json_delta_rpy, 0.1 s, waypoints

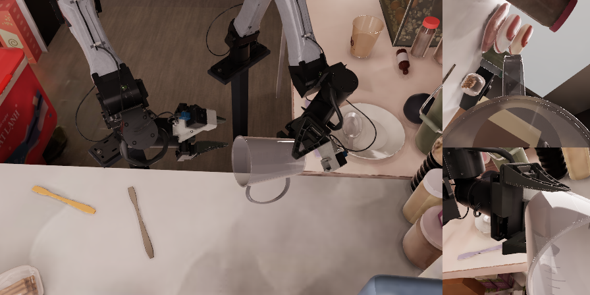R 305 -148 206, 53 80 -28, 69 -59 -42, 47. L 411 -59 137, 14 -98 -16, 55 -5 83, 82. Camera 670 -468 777, -47 41 -79, 70 71 -4

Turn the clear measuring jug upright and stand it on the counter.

{"right": {"position": {"x": 18.8, "y": 17.8, "z": -17.7}, "rotation": {"roll": 0.2, "pitch": 3.4, "yaw": -1.4}, "grip": 0.50}, "left": {"position": {"x": -1.0, "y": -0.4, "z": -0.3}, "rotation": {"roll": 0.6, "pitch": -0.5, "yaw": 0.4}, "grip": 0.45}}
